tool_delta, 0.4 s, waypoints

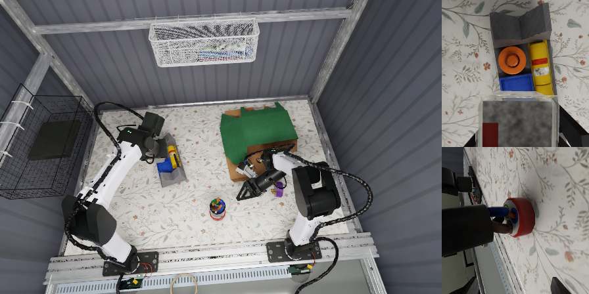R 70 887 291, -76 50 -41, 39 86 34, 61. L -262 791 442, -9 93 35, 98 3 17, 53. Camera 962, -1 86 51, 100 1 0

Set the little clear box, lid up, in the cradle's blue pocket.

R500500500500500500499 L506491516503510485496
